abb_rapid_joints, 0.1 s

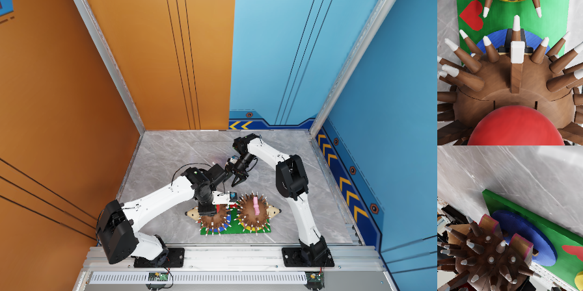R joints 30 135 117 -85 -47 17, 297 12 106, -50 55 -67, -7 -79 -60, 56. L joints -49 82 67 -66 6 39, 163 91 142, 1 -18 -98, -100 -3 0, 62. Camera -124 56 884, 65 0 -76, 0 -100 -1
T_ROB_R: MoveAbsJ [29.8,135.3,116.8,-84.7,-47.0,17.5], vmax, fine, tool0;
T_ROB_R: g_MoveTo 55.6;
T_ROB_L: MoveAbsJ [-48.6,82.2,66.5,-66.5,6.4,39.3], vmax, fine, tool0;
T_ROB_L: g_MoveTo 62.1;

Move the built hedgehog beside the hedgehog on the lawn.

T_ROB_R: g_MoveTo 55.7;
T_ROB_L: MoveAbsJ [-49.5,83.2,68.3,-65.6,6.4,37.9], vmax, fine, tool0;
T_ROB_L: g_MoveTo 20.4;
